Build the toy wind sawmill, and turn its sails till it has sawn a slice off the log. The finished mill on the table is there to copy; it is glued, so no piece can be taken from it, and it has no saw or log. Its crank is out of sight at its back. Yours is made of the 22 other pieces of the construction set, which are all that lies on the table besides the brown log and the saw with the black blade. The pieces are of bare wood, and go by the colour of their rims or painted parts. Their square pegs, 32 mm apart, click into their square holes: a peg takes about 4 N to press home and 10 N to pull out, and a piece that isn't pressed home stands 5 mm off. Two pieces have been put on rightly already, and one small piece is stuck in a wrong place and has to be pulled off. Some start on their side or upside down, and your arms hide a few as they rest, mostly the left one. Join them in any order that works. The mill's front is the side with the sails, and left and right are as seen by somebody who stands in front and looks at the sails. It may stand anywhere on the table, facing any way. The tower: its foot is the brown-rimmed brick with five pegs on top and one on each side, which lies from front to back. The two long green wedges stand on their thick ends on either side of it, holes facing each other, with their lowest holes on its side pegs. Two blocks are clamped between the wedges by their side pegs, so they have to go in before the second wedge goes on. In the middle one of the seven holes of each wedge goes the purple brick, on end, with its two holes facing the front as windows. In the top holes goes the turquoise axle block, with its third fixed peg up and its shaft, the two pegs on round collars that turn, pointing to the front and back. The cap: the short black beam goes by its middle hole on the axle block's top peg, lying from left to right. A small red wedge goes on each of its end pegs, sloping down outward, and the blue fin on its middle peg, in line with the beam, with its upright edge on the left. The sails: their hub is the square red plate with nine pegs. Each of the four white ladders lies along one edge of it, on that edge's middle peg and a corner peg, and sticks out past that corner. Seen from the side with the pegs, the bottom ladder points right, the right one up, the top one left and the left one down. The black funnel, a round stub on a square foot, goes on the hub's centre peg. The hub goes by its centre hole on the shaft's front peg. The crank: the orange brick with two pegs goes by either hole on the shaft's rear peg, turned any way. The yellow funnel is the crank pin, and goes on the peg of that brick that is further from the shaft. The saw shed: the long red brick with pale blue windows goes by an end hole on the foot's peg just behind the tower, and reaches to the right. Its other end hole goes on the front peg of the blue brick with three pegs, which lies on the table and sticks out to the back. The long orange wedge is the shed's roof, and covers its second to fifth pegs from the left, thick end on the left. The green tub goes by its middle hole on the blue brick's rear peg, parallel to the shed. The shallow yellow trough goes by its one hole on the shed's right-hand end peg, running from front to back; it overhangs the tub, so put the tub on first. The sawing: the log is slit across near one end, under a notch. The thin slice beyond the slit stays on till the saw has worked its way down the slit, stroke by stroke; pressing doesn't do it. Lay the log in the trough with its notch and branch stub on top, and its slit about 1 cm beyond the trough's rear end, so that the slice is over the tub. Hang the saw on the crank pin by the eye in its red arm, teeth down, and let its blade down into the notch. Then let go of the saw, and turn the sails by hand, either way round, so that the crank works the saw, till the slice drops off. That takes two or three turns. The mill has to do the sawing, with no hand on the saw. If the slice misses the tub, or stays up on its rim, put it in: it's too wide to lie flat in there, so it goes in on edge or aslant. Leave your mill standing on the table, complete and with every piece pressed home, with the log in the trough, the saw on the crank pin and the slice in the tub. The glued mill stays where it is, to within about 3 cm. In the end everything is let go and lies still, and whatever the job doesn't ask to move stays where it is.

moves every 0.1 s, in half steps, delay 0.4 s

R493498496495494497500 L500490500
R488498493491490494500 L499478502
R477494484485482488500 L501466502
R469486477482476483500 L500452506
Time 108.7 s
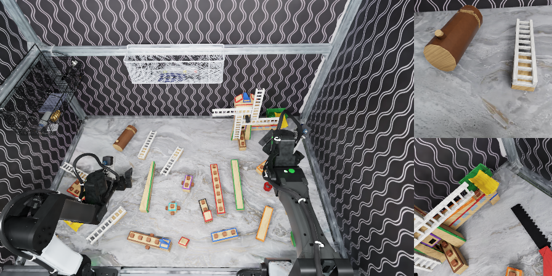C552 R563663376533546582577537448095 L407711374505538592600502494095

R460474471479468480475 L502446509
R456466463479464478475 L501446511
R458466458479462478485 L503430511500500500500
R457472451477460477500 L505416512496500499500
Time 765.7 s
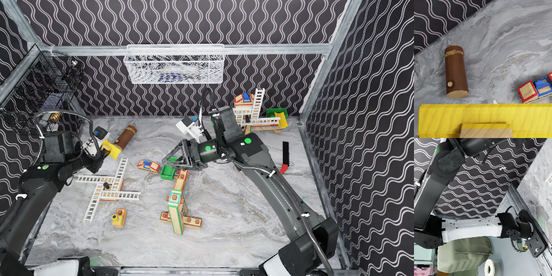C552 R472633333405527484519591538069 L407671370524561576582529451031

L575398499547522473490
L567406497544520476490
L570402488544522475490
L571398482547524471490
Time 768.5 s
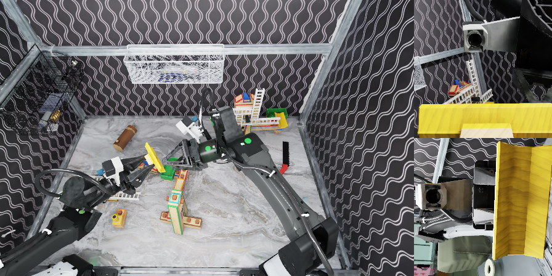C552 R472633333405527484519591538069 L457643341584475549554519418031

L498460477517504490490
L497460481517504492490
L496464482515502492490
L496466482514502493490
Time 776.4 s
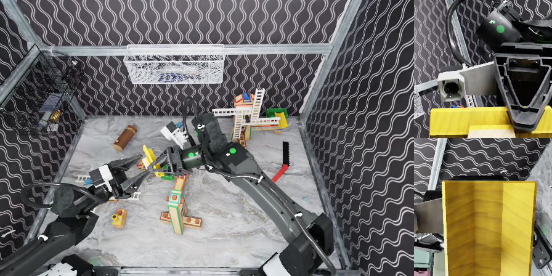C552 R461636331405527485519590539043 L455637334584464541552526418046

L490530491491506502500
L489532493491506502500
L488532493491504502500
L488530491491504502500
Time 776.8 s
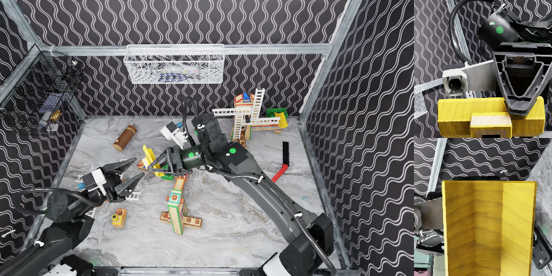C552 R461636331405527485519590539043 L451637332583463541552527419046

L490526491494504500500
L495526495493504502500
L501528498491504502500
L502526499491504502500
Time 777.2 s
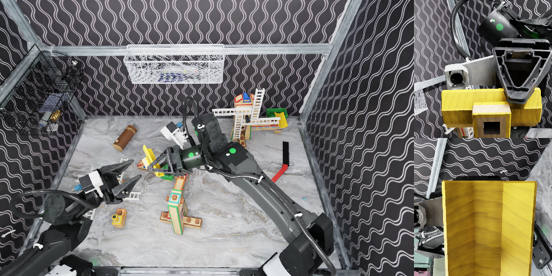C552 R461636331405527485519590539043 L449639331584464541552526419046

L502526499491504502500
L502526499491504502500
L502522499491504502500
L500512500
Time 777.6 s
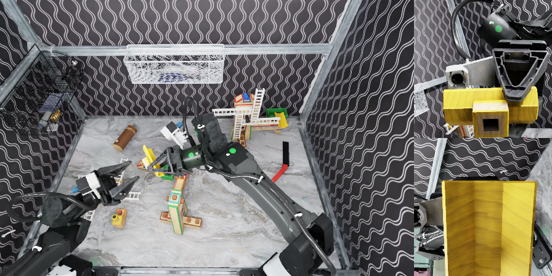C552 R461636331405527485519590539043 L448639331583463541552527419046

L500504500
hold
hold
hold
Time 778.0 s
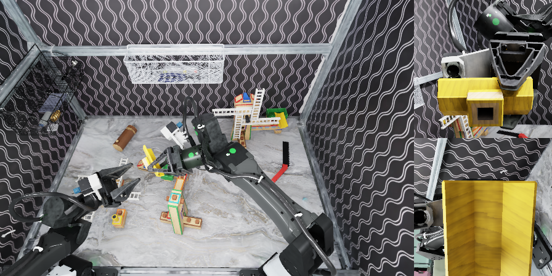C552 R461636331405527485519590539043 L448641330584465541550525417046

R498510514505502495490 L502520517497494505500
R494520529513504491490 L502536532493490511500
R491534547521506485490 L504560549489484518500
R487542563528506481490 L503574559489480524500
R490542560527506483490 L501574558489480524500
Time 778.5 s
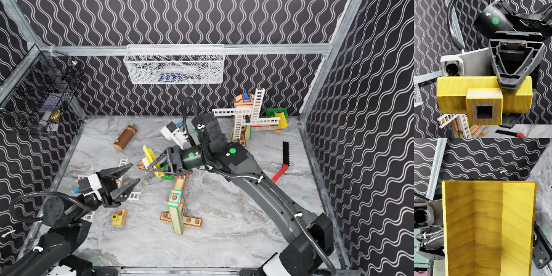C552 R461636331405527485519590539043 L448642330585465541550524417046

R495548559528506479490 L498578555491478527500
R500548562531506477490 L496582553490478528500
R499544564531504477490 L494576546495480528500
R503550565531502475490 L494586546492482531500
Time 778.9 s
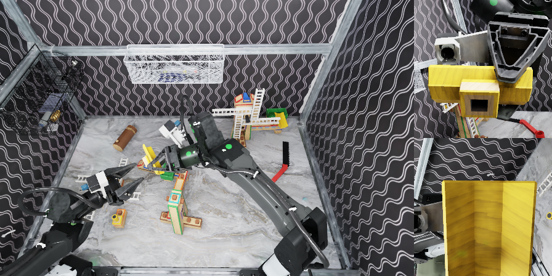C552 R459640335407534489525585546043 L449649335585474546552523418046

R506556564530500473490 L491592543491482533500
R507554558528500474490 L492586537493484533500
R512556557528498472490 L489590532493486535500
R514558556529496470490 L488594528492488537500
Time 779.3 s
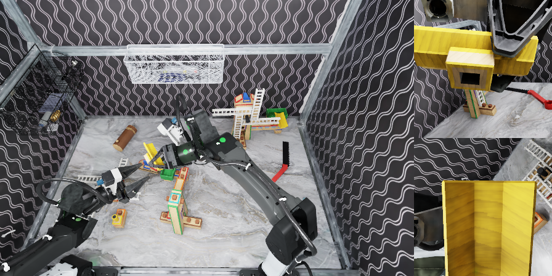C552 R458647342410544495534575556043 L449660342583488554555524420046

R513552553526494472490 L487588524493490535500
R517558552527492470490 L487590519493492535500
R521564551525490467490 L486594515492494537500
R521556545522492471490 L486580513493496533500
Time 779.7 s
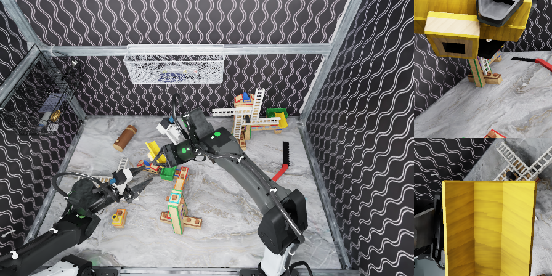C552 R459655348416555501542563566043 L448673347581504559556527422046

R525560546523488469490 L484580506493496533500
R529566547524484463490 L482578504493498533500
R532572550525480459490 L483572502494500531500
R538580550524478457490 L485568500494500529500
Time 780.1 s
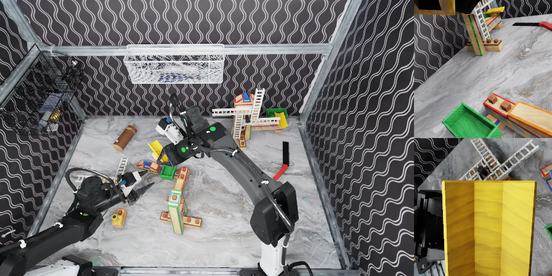C552 R460662354424565505546548575043 L447686349577520561554531422046

R544582543521476454490 L490544499497502520500
R547580540519474453490 L494526500501502513500
R550576536516470455490 L498514501502502509500
R551576532514468454490 L498508501502500507500
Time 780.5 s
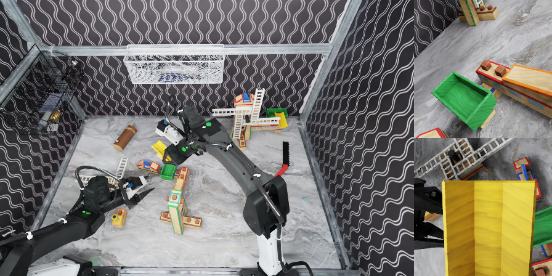C552 R463671360434575508546531583043 L445697349572534560550534421046

R555574527512466456490 L498508501
R554570523508468456490 L499506502
R544554514505476466490 L500504500
R540546513501478471490 L500504500
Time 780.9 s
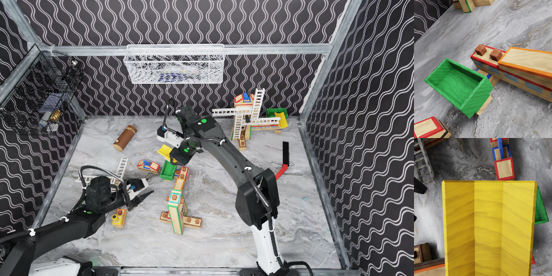C552 R468681366449586509539513591043 L444700349571538560548536420046

R537542508500480475490
R532540511498482477490
R527542507497488481490
R520540503495494486490
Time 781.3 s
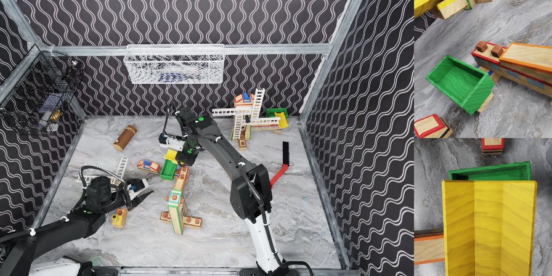C552 R474689369462592508528503596043 L443701349570539560548537420046

R515538500494498490490
R513542497492500492490
R513542499493500494490
R510538501495500495490
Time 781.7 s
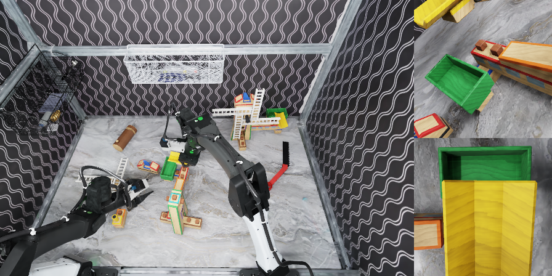C552 R477693370470595509519497598043 L443701349570539560547538420046

R510532501495500495490
R508518502
R507514504
R508514502
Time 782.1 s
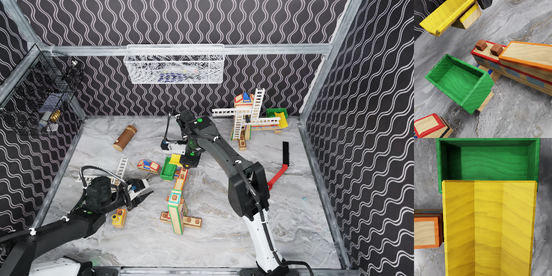C552 R478696370472596507518498598043 L443701349570539560547538420046

R508514500
R508514500
R508514500
R504512499
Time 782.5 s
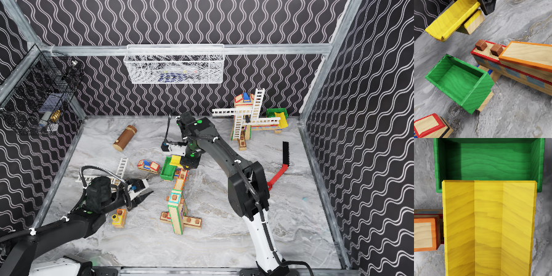C552 R478698370472596507517498598043 L443701349570539560547538420046

R502510499
hold
hold
R499496498
R498496499
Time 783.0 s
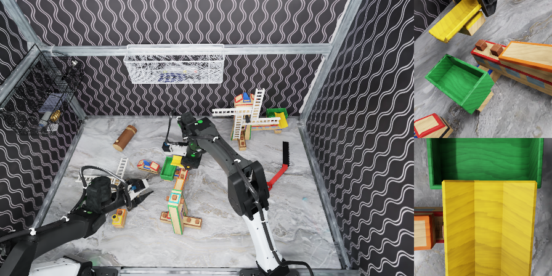C552 R479699371473596506518499598043 L443701349570539560547538420046

R498496499
R498496499
R498496501
R498496501
R498496501
